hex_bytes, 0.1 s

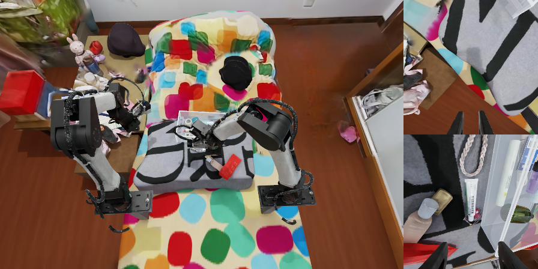R 51 904 437, 5 95 31, -1 -31 95, 55. L -300 822 488, 15 98 12, 67 -1 -74, 16. Camera 996, 0 88 48, 100 0 0

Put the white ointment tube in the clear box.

7FD7F48227F78037E26AE800800800800800800D33
